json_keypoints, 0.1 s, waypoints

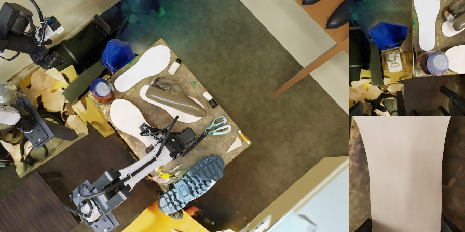R 369 -177 38, -12 39 -91, 99 16 -6, 72. L 297 252 285, 44 -13 -89, -3 -99 13, 92. Camera 363 -300 1165, 12 14 -98, 77 -63 0
{"right": {"points": [382.6, -224.6, 147.9, 323.4, -184.4, 41.1, 414.1, -170.1, 35.8]}, "left": {"points": [244.3, 267.7, 392.1, 294.9, 196.2, 292.8, 298.5, 306.9, 277.8]}}

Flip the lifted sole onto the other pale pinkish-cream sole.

{"right": {"points": [384.5, -244.3, 192.7, 362.0, -177.5, 92.3, 413.3, -177.1, 94.2]}, "left": {"points": [266.0, 257.7, 395.6, 319.2, 167.3, 314.8, 326.0, 272.9, 278.6]}}
